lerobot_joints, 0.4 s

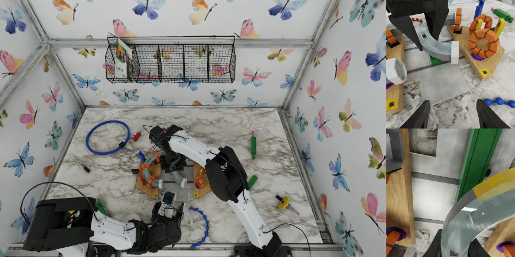R joints 46 135 116 -73 -1 36, 309 20 59, -2 0 -100, 17 -98 -1, 29. L joints -84 96 27 22 -53 -41, 171 13 58, 84 -31 -43, -35 -94 0, 60. Camera -122 -60 883, 63 0 -78, 0 -100 0
{"right_j1.pos": 45.8, "right_j2.pos": 134.7, "right_j3.pos": 116.0, "right_j4.pos": -72.9, "right_j5.pos": -0.6, "right_j6.pos": 35.8, "right_grip.pos": 31, "left_j1.pos": -83.7, "left_j2.pos": 96.2, "left_j3.pos": 27.0, "left_j4.pos": 22.5, "left_j5.pos": -53.0, "left_j6.pos": -41.0, "left_grip.pos": 63}

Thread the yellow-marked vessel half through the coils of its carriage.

{"right_j1.pos": 45.1, "right_j2.pos": 136.3, "right_j3.pos": 118.6, "right_j4.pos": -74.3, "right_j5.pos": -0.6, "right_j6.pos": 41.9, "right_grip.pos": 0, "left_j1.pos": -83.7, "left_j2.pos": 96.2, "left_j3.pos": 27.0, "left_j4.pos": 22.5, "left_j5.pos": -53.0, "left_j6.pos": -41.0, "left_grip.pos": 64}
